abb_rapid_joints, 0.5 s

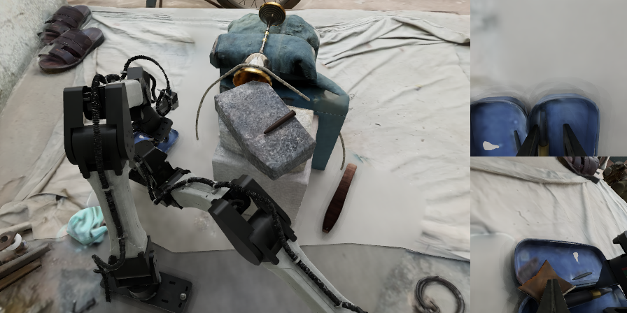R joints 67 153 115 13 11 -25, 307 402 35, 52 74 -42, 83 -33 46, 0. L joints 23 117 78 -39 9 33, 395 369 20, 26 -6 -96, -19 -98 1, 25. Camera -116 -17 782, 54 17 -82, 29 -96 -1
T_ROB_R: MoveAbsJ [66.8,153.2,114.9,13.2,10.7,-25.3], vmax, fine, tool0;
T_ROB_R: g_MoveTo 0.0;
T_ROB_L: MoveAbsJ [23.3,116.5,77.8,-38.9,8.8,32.7], vmax, fine, tool0;
T_ROB_L: g_MoveTo 24.8;

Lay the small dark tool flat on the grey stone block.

T_ROB_R: MoveAbsJ [66.7,153.3,115.4,11.4,10.5,-25.1], vmax, fine, tool0;
T_ROB_L: MoveAbsJ [23.3,116.5,77.7,-38.6,8.6,33.0], vmax, fine, tool0;
T_ROB_L: g_MoveTo 0.0;
